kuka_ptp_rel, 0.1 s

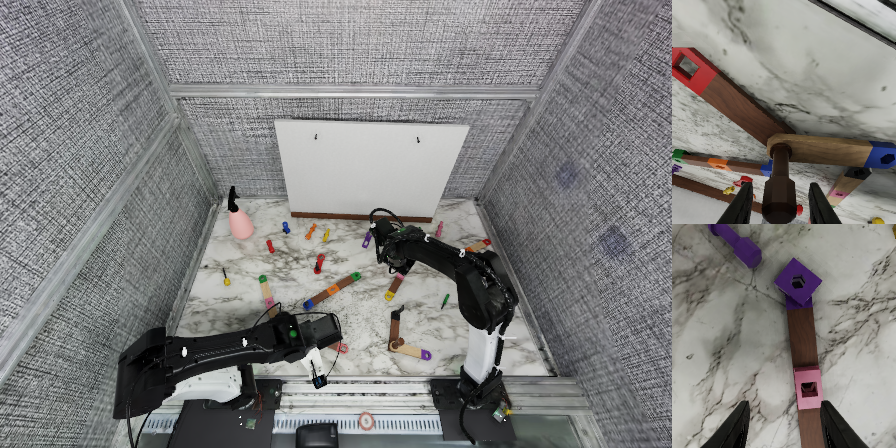R joints 30 112 82 -51 22 68, 378 -158 64, 32 -25 -91, -64 -77 -1, 50. L joints -68 67 40 -50 -19 90, 130 132 76, 39 -6 -92, -35 92 -20, 39. Camera -124 59 886, 64 0 -77, 0 -100 0

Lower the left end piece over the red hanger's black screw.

R: PTP_REL {A1 -0.72, A2 -0.47, A3 -1.04, A4 1.14, A5 0.36, A6 -1.38}
R: GRIP(50.3)
L: GRIP(38.1)
